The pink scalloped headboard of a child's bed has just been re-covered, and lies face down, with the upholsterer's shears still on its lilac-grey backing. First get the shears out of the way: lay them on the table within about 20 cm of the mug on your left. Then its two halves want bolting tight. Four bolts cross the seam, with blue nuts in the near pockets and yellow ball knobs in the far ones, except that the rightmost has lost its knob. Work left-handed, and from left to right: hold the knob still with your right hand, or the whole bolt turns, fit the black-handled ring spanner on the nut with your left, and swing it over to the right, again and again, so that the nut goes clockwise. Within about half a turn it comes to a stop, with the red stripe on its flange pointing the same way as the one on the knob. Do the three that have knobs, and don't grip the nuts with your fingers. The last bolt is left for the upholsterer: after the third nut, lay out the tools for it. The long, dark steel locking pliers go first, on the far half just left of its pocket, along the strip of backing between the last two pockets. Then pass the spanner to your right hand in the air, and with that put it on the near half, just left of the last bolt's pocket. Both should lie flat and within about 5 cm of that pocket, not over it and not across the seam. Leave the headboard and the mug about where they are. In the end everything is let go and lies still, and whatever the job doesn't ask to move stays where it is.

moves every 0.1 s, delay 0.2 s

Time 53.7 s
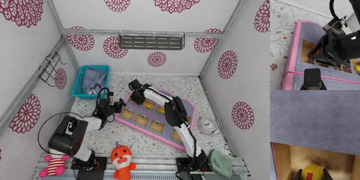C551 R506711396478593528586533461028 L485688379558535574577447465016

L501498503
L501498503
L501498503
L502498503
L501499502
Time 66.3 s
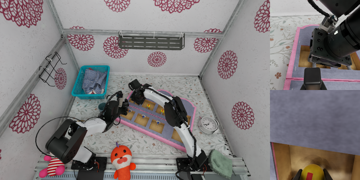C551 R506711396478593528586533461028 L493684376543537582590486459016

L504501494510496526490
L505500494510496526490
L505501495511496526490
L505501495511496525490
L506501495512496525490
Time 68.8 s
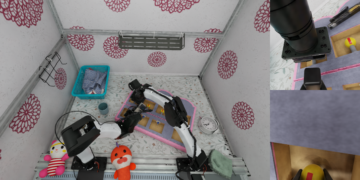C551 R506711396478593528586533461028 L506687367520534592578551464016

L495502495
L495502495
L495502495
L496502496
L499503498
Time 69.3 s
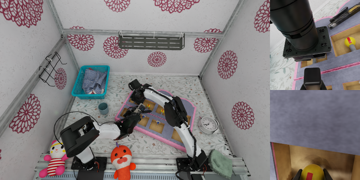C551 R506711396478593528586533461028 L505687366521533592579550464016

L500503499
L500502500
L500502500
hold
hold
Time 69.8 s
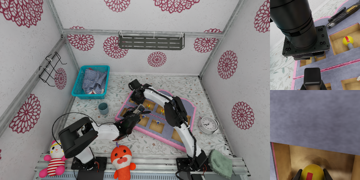C551 R506711396478593528586533461028 L506687365523533591578549462016

hold
hold
L499501500496500495490
L499501500493502491490
L496499501491503485490
L495499501489504482490
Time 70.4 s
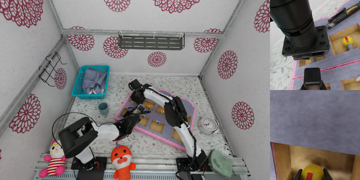C551 R506711396478593528586533461028 L505687366524534591580546462016

L494498502488504479490
L494498502487504478490
L494499502487505477490
L493499503487505477490
L493498503488505476490
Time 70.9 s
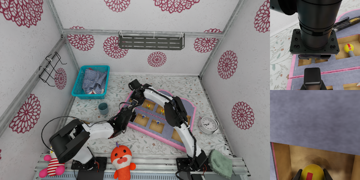C551 R506711396478593528586533461028 L500684369532537587589520459016

L493497503488505476490
L492497503489505476490
L491497504490504477490
L490498505491504478490
L490498505492503478490
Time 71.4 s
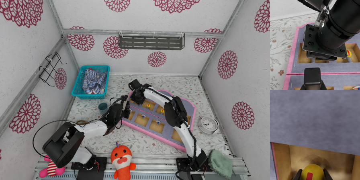C551 R506711396478593528586533461028 L493685372542539582590491458015

L489499506493503479490
L491500505494503481490
L494501504495503485490
L496501504496503486490
L497501504497502488490
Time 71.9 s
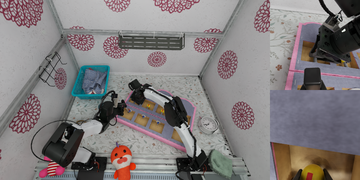C551 R506711396478593528586533461028 L486686375551537578585462463015

L496502504497502488490
L498501503498502491490
L498501503498502492490
L498502503498502493490
L496503503498502493490
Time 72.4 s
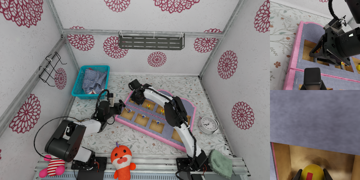C551 R506711396478593528586533461028 L483687376555534576579449466015

L498502502499502495490
L500501502500502497490
L502500501
L501500501
hold
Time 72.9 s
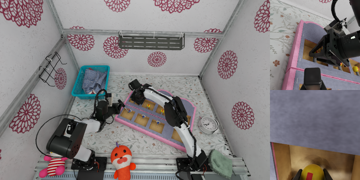C551 R506711396478593528586533461028 L482688376557533575576444467015

hold
hold
hold
hold
hold
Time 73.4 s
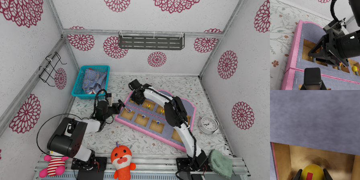C551 R506711396478593528586533461028 L482688377558532574575443466015

hold
L501500502501500502490
L502500503501500503490
L502497506501500504490
L503494508501500504490
L505494510502499504490
L506495510502499505490
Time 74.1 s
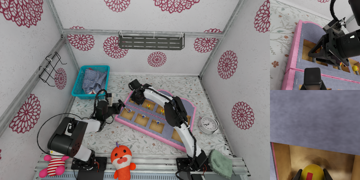C551 R506711396478593528586533461028 L483688377559532574575444465016

L507497509502499505490
L507498508502499504490
L505498507502499503490
L503498505502499503490
L502498504
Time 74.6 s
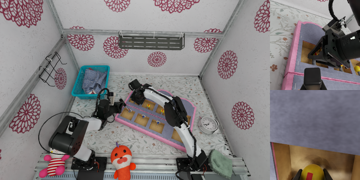C551 R506711396478593528586533461028 L485688379558533574577447464015

L502498503
L502498503
L502498503
L501498503
L500499503
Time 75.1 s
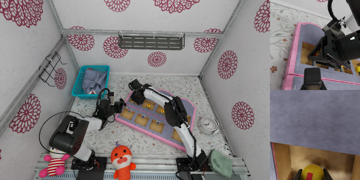C551 R506711396478593528586533461028 L485688379557533575578449463015

hold
hold
hold
hold
hold
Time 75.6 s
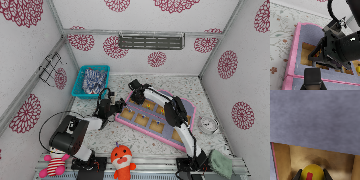C551 R506711396478593528586533461028 L485688379557534575578449463015

L498501500502497506490
L497502499504495512490
L499501497506495519490
L500501495507495523490
L502500494509495526490
L503500494510494528490
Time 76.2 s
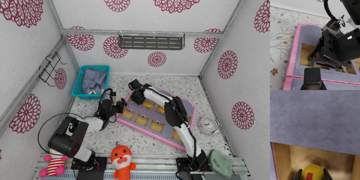C551 R506711396478593528586533461028 L488686378553535577583461461015

L504500494510495529490
L504500494510495528490
L504500495510495528490
L504500495510495527490
L505501494511495527490
